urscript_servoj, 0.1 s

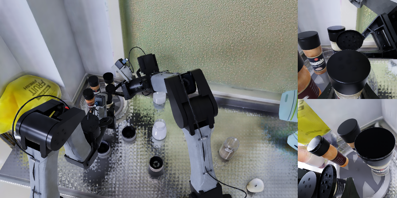R joints 16 123 79 -5 -53 -10, 442 37 91, 17 87 -46, 79 -39 -46, 0. L joints -27 119 25 84 -11 -2, 393 62 71, 95 -28 -16, -28 -96 -1, 37. Camera -139 -46 805, 60 -6 -80, -10 -100 0
servoj([0.2847, 2.1463, 1.3829, -0.0804, -0.9180, -0.1806]) # right
rq_move(255) # right
servoj([-0.4793, 2.0708, 0.4348, 1.4719, -0.1932, -0.0266]) # left
rq_move(152) # left

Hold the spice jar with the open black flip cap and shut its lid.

servoj([0.2919, 2.0681, 1.4169, -0.1633, -0.8934, -0.1812]) # right
rq_move(255) # left
